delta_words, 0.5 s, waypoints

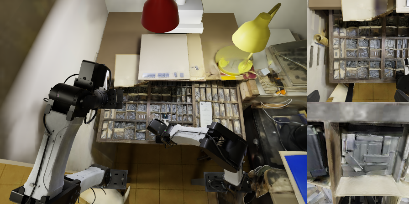R 52 891 231, -4 97 23, 100 4 -1, 19. L -177 535 288, 2 88 48, 100 -1 -3, 95. Camera 865, -1 89 45, 100 1 0

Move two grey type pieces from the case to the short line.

R left 1 up 1 tipnear 1 close 9 L right 0
